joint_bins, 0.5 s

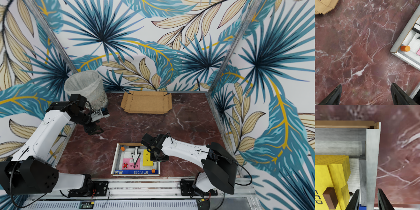R joints 57 91 57 -55 1 57, 145 -84 47, 0 1 -100, -1 -100 -1, 28. L joints 3 84 80 -75 18 60, 290 267 183, 17 -29 -94, -86 -51 0, 74. Camera -38 -64 798, 62 -1 -78, -1 -100 1

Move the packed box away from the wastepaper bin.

128 128 128 128 128 130 29 128 128 128 128 128 128 201
